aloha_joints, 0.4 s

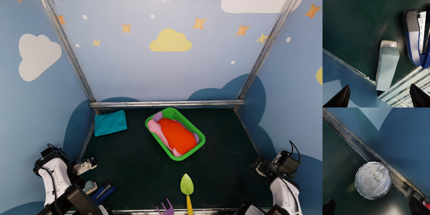R joints -45 57 27 -17 0 0, 200 -506 106, 48 -48 -73, -72 -70 -1, 98. L joints 47 76 57 -67 1 97, 157 466 123, 6 4 -100, -77 -63 -7, 86. Camera -74 61 849, 70 -1 -71, -2 -100 -1
[0.827, 1.325, 1.001, -1.162, 0.018, 1.701, 0.87, -0.791, 0.992, 0.479, -0.303, 0.004, 0.004, 0.99]

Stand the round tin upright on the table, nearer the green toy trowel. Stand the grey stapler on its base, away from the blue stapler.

[0.869, 1.308, 0.962, -1.199, -0.051, 1.829, 0.85, -0.799, 0.990, 0.493, -0.308, -0.004, -0.003, 0.99]
